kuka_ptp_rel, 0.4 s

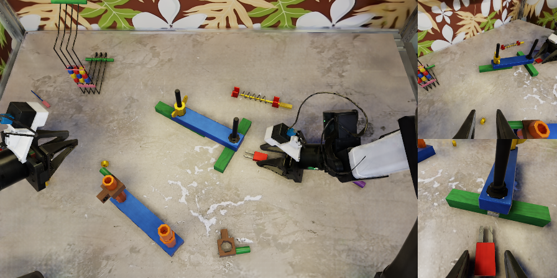R joints 6 112 38 21 -54 -49, 330 -125 13, 25 84 -48, 96 -27 1, 39. L joints 20 55 33 -20 53 37, 278 264 187, 68 -60 -41, -66 -75 0, 24. Camera -6 -5 720, 48 1 -88, 1 -100 -1

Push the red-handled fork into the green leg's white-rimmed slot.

R: PTP_REL {A1 0.03, A2 0.01, A3 0.19, A4 0.70, A5 -0.46, A6 0.22}
R: GRIP(0.0)
L: GRIP(23.8)
